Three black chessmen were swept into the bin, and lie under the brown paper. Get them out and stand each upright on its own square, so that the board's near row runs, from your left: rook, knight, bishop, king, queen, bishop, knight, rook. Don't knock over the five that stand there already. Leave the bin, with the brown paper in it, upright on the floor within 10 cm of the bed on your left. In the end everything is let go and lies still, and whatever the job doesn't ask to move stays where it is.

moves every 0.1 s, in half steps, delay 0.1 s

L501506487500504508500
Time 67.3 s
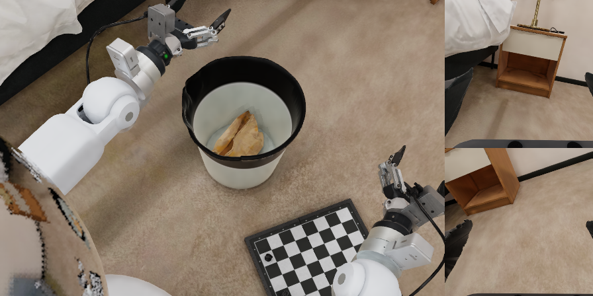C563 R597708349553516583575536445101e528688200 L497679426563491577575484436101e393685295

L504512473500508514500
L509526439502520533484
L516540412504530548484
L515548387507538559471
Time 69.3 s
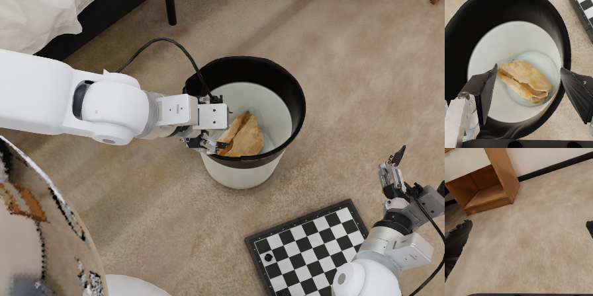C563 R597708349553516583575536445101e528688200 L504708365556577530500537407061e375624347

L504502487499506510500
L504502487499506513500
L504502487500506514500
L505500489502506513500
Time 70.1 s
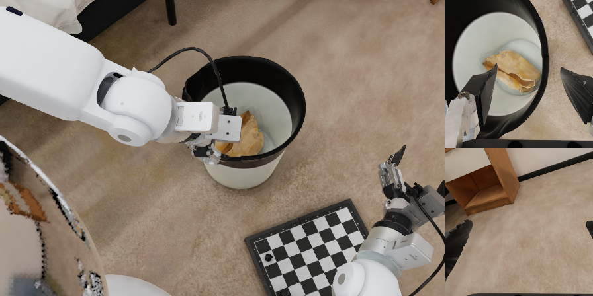C563 R597708349553516583575536445101e528688200 L505711359546585526491533406061e390608358

hold
hold
L497514497
L496526496
L490556490
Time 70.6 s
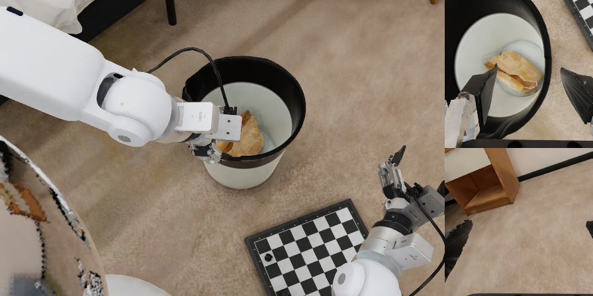C563 R597708349553516583575536445101e528688200 L505711359547584526491534406061e391608359

L491576489e538508515
L500584494497500503489e557510522
L511578505499502504489
L524564518501500501484
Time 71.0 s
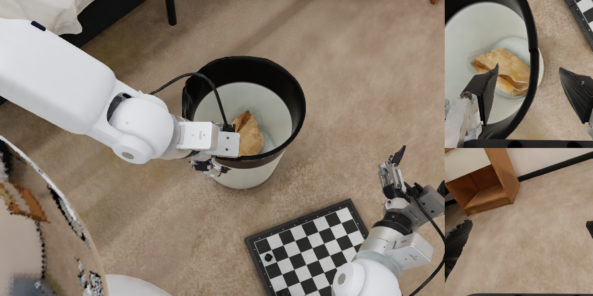C563 R597708349553516583575536445101e528688200 L505724358547585526491534406056e398610361

L523560517500500503490
L516544510500500503491
L510528507500500500495
L504514501500500500460e521494507
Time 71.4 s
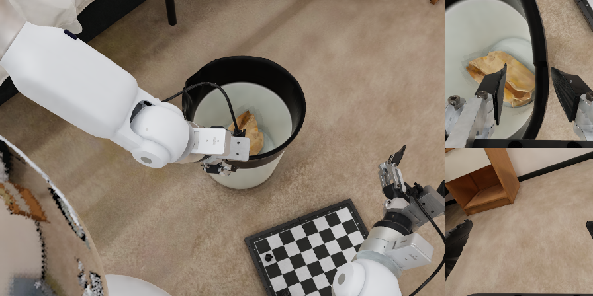C563 R597708349553516583575536445101e528688200 L509734361546585526490534407043e406614364

L500506500500500500460e516490504
L500500500500500500469
L500498503500500500489
L503496503500500500490
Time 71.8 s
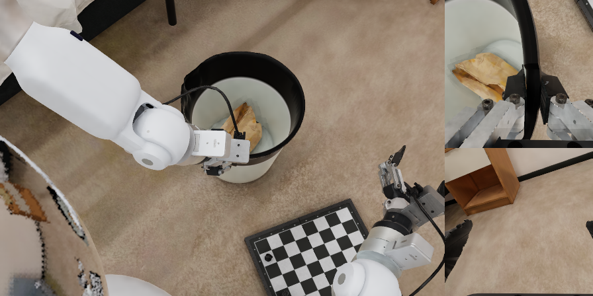C563 R597708349553516583575536445101e528688200 L509736361546585526490533406011e409613364

L504496504501500499490
L503496503500500500490
hold
hold
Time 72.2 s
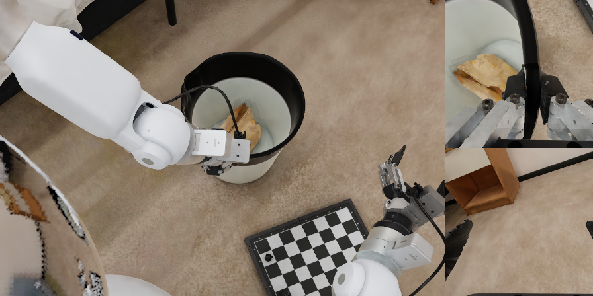C563 R597708349553516583575536445101e528688200 L509736361546585525490533406011e409613364

hold
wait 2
L496484501
L492468500
L477450500
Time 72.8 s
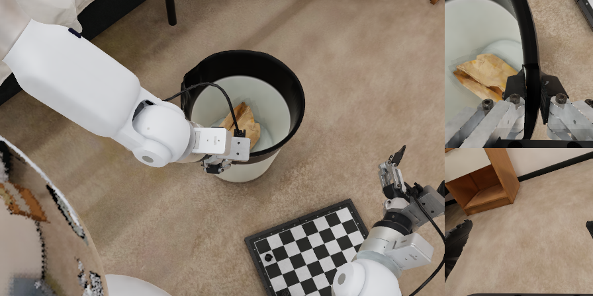C563 R597708349553516583575536445101e528688200 L509734362545585526490533406011e407612364

L462444499
L426458501
L398476502e392470456
L377494500e377478440
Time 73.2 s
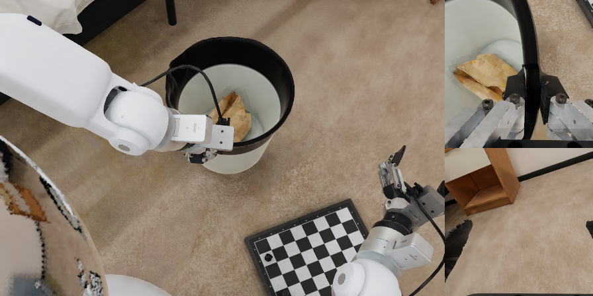C563 R597708349553516583575536445101e528688200 L499724362546585526489534407011e393607359

L378498502
L380500500
L380500500
L380500500
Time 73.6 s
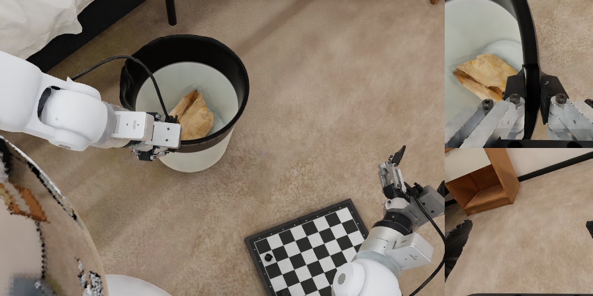C563 R597708349553516583575536445101e528688200 L475724363546585525488534407011e368605343

L380500503
L381500505
L378500507e443466395
L387508507e465458424
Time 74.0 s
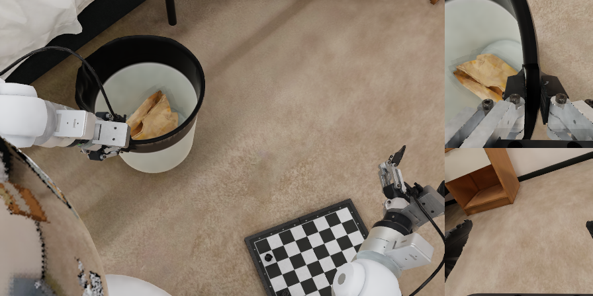C563 R597708349553516583575536445101e528688200 L453724364547585525489533406011e349606319

L393516504
L421532498
L443540501
L470542496
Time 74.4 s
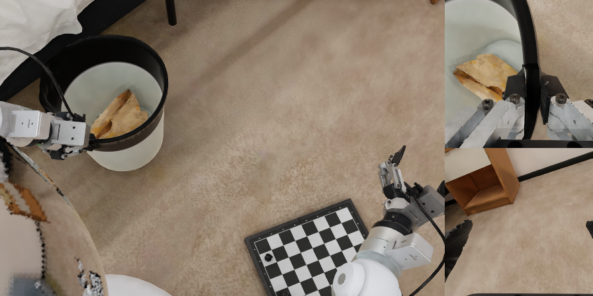C563 R597708349553516583575536445101e528688200 L435727366546585526490534406011e345601309

L484538493
L496528493
L500522494
L501512496e509496520
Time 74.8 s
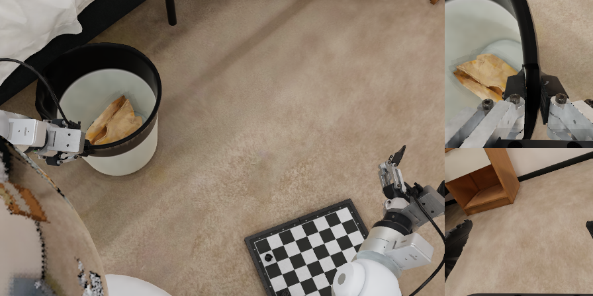C563 R597708349553516583575536445101e528688200 L432733366546585526490534406011e346601312

L503506494e506494514
L501502493
L501500496
L501500496
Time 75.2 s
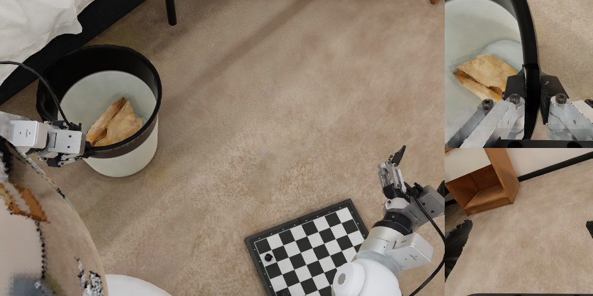C563 R597708349553516583575536445101e528688200 L432734365546585526490534406011e347601314

L501500496
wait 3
L501506499
L501512499
L500512500500500500529
L499506501500500500529
L497502500500500500524
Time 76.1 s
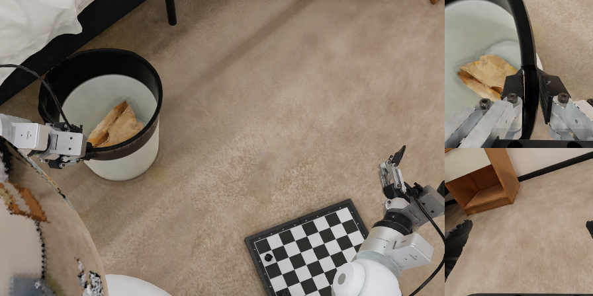C563 R597708349553516583575536445101e528688200 L433735365546585526490534406021e348601316

L494504497499500501509
L494504497
L494504497
L496504499
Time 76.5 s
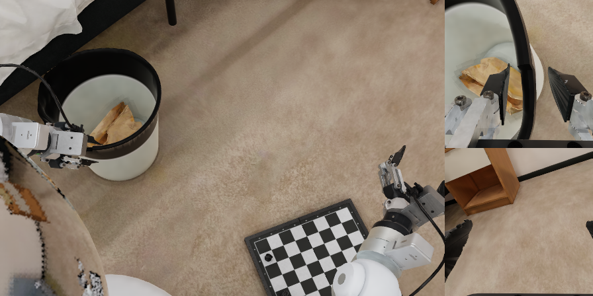C563 R597708349553516583575536445101e528688200 L433735365547585526490534406037e348601316

L496504499
L489486495
L481470490
L469440484
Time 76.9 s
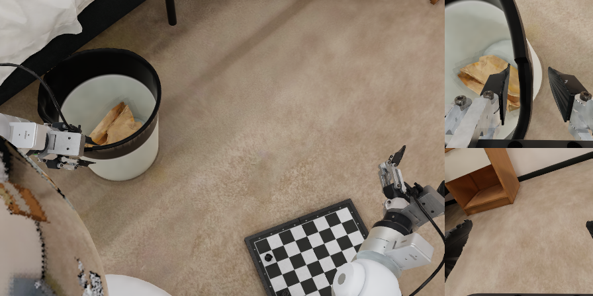C563 R597708349553516583575536445101e528688200 L431734364546585525490533406037e346600313

L461418477
L473422505501496499500
L489438534500492497500e497472472
L514458580493472493500e506502523
